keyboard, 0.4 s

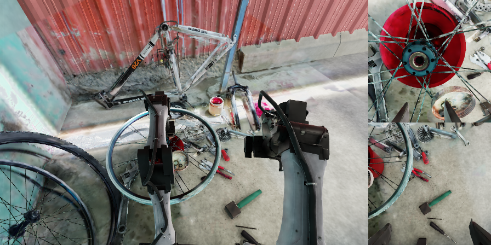R 241 501 335, 2 87 48, 100 1 -6, 92. L -110 655 515, -2 99 13, 100 1 8, 38. Camera 924, -2 73 68, 100 3 0

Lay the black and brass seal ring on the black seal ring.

L> d30 f16 s45 i2 q5 j1 x1
